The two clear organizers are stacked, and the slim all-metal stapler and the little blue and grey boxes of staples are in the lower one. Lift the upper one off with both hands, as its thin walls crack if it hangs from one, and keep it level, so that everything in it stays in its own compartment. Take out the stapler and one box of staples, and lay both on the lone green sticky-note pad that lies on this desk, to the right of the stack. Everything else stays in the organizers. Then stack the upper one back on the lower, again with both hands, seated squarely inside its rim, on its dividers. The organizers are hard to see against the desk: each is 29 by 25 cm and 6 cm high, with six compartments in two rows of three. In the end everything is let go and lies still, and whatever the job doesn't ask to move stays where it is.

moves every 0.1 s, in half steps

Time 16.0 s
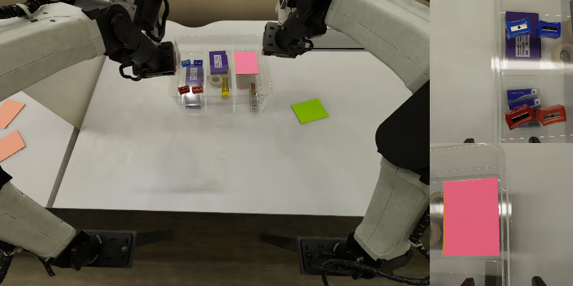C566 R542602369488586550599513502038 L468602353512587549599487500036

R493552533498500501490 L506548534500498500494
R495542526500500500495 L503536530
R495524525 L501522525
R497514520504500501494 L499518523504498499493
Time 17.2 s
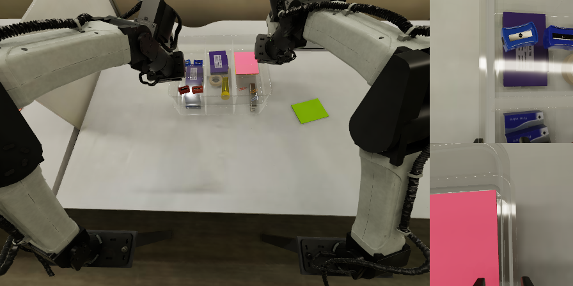C566 R540614376488586550599513502025 L471613359512587549599487500025

L493500506
L493500506
L493500506
L493500504
L495502504
L494502502
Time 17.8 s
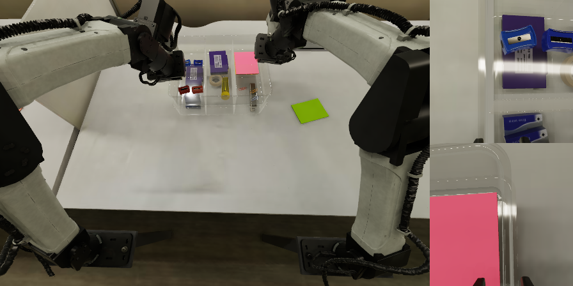C566 R540614376488586550599513502025 L471613360512586549599486500025

R502502499498500501475 L494502502498500501476
R502502499498500501475 L496502501498500501476
R499502498498500501492 L498502501498500501491
R497502497 L507502496
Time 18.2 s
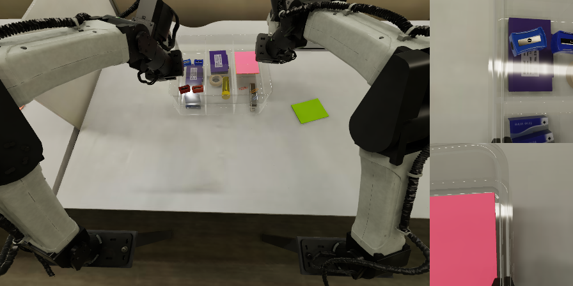C566 R540614377489586551599512502003 L469613361511586550599487501002

R497502497 L507502496
R497502497 L507500496
R499502496 L505500496
R497502497 L503502497
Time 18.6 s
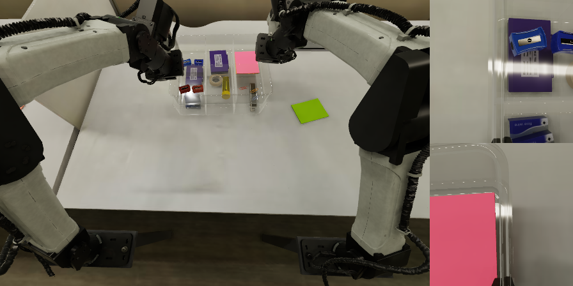C566 R541614377489586551599512502003 L469613361511586550599487501002

R497502497 L501500496
R497502497 L501502496
R498502494 L501500496
R498502494
R498502494
R499502496
R499502496
R499500496
R499502496
R499502496
R499502496
R498480492 L498480494
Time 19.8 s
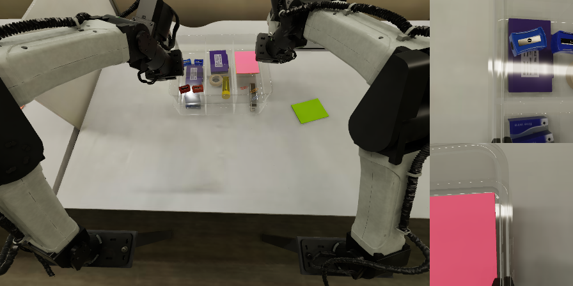C566 R540614377489586550599512502003 L469613361511586549599487501002

R498460488 L499458490
R499438482 L499438484
R499418482 L501422481
R497418463508500500499 L499424461508500500499
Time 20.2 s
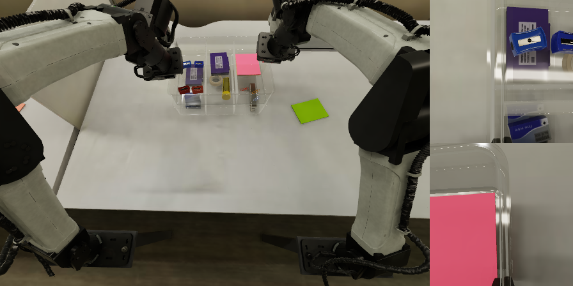C566 R541612373489589545599512501003 L469610358511589544599487501002

R496420445511498501499 L499426442512498498499
R498428423513500500499 L500436423515498500499
R501430420517500501499 L503442420518500499499
R501434427521500500499 L503450428521500500499
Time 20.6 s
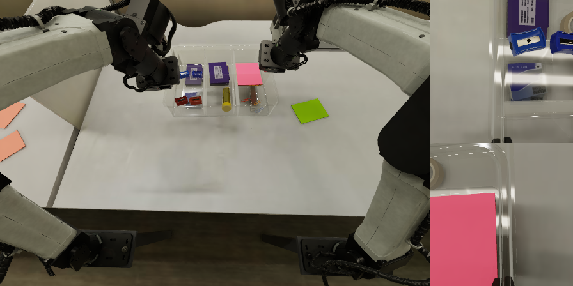C566 R540609358488591540599513501003 L469606342511591540599487502002

R501440433523502499499 L503456432523500499499
R500442437525502501499 L504458438523500499499
R500442437525502501499 L505460440525500499499
R503442439525502501499 L506462442525500499499
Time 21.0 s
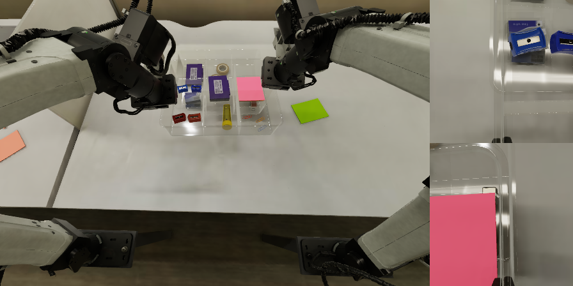C566 R540609343488591540599513501003 L469605328511591539599487502002

R501444439525500499499 L505464440525500499499
R500448437525502499499 L505466440525500499499
R499452435523502499499 L504470438523500499499
R499456434523502501499 L503472434523500499499
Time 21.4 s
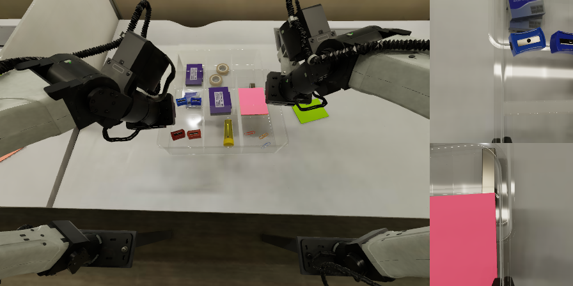C566 R541606330488590542599512501003 L469603314512590541599487502002

R498460432521502502499 L503474432521498500499
R498462430521502500499 L502476430521498500499
R496464430519502501499 L501478433519498501499
R496472430519502501499 L501486433518500499499
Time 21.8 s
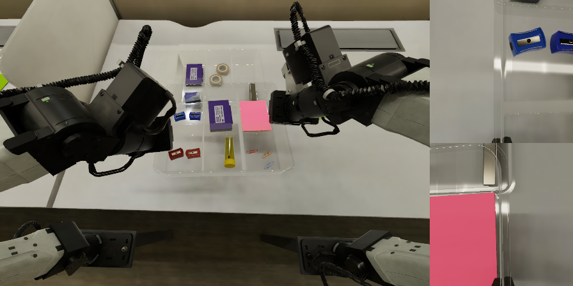C566 R541605317488589543599512502003 L469602300511590543599487502002

R499482427517502501499 L503496432516500499499
R498508438517502501499 L504522444516500499499
R500528452517502501499 L504542457515500500499
R498546480517502501499 L503562482516500499499
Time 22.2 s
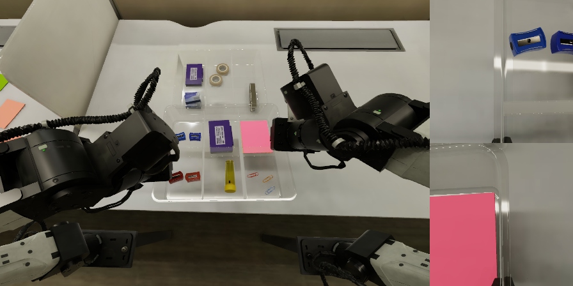C566 R541610303489590542599512501003 L469607287511590541599487502002

R495550506521500502499 L504566507518500499499
R494524523523500501499 L505542524522500498499
R495520531523500501499 L504536528522498498499
R493520533523498501499 L503536530523498499499
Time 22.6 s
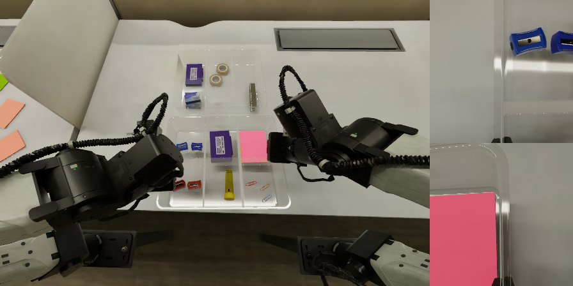C566 R541619301489590542599512500003 L469617285511590541599487501002

R495526531521498502499 L502540529521498500499
R495518531521500502499 L502530529521498500499
R495508531521498502499 L502522529521498500499
R495504531521498502499 L502518529521498500499
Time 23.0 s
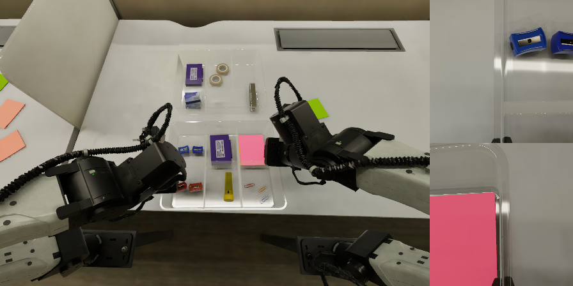C566 R541625301489590542599512500003 L469623285511590542599487501002

R495502531521498502499 L502516529521498500499
R494502529521498502499 L502514527518498499499
R495504525517498501499 L502518522516500499499
R496508520515498502499 L503520518514500498499
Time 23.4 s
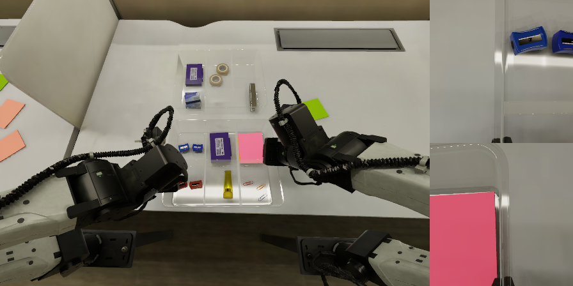C566 R541627303489588546599512501003 L469625287510588546599488501002

R497512518513498500499 L505522515511500497499
R498510513511498501499 L503520511510500497499
R498508509509500502499 L504516507507500496499
R499506504507500502499 L506512505505502496499
